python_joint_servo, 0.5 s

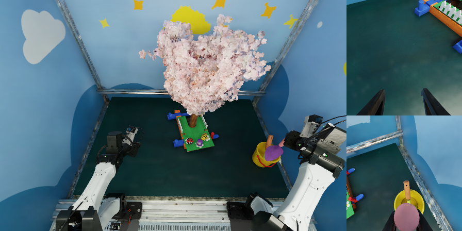R joints -38 55 71 -56 -18 -8, 232 -445 308, 76 -26 -60, -39 -92 -9, 23. L joints 2 58 31 -17 17 14, 298 263 123, 72 -27 -64, -35 -94 0, 47. Camera -126 62 870, 64 0 -77, 1 -100 1
right.servo_j([-0.668, 0.960, 1.240, -0.975, -0.320, -0.143])
right.gripper.move(0.023)
left.servo_j([0.030, 1.005, 0.550, -0.290, 0.291, 0.243])
left.gripper.move(0.047)

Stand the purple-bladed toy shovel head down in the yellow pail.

right.servo_j([-0.735, 0.919, 1.137, -0.793, -0.457, -0.264])
right.gripper.move(0.000)
